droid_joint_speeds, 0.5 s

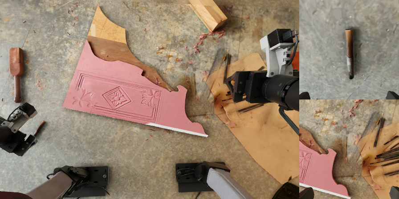R joints -12 76 98 -83 -6 -12, 278 -267 310, 48 2 -88, 3 -100 0, 92. L joints 50 86 56 -58 1 81, 156 424 69, 1 1 -100, -51 -86 -1, 92. Camera 145 14 702, 21 -7 -97, -2 -100 6

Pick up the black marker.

[0.00, 0.00, 0.00, 0.00, 0.00, 0.00, 0.00, -0.01, -0.01, -0.01, 0.00, -0.01, 0.00, 0.00]
